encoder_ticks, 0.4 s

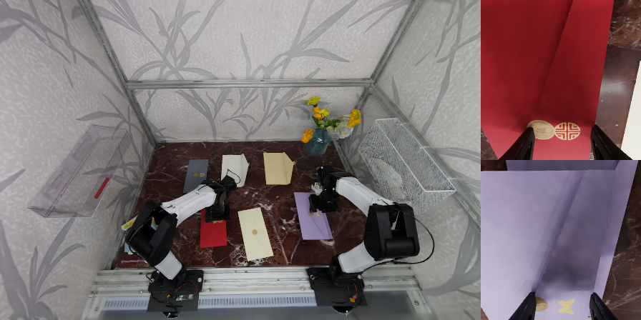R joints 3 90 57 -58 -2 3, 255 -287 58, 0 4 -100, -1 -100 -4, 52. L joints -35 93 61 -58 0 -40, 221 150 57, -2 1 -100, 8 -100 -1, 55. Camera -120 60 886, 63 -1 -78, -2 -100 0
2083,3066,2692,1393,2029,2085,52,1653,3109,2738,1386,2046,1596,55

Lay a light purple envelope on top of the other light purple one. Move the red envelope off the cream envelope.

2011,3125,2644,1487,2034,2000,46,1803,3094,2695,1417,2040,1798,49
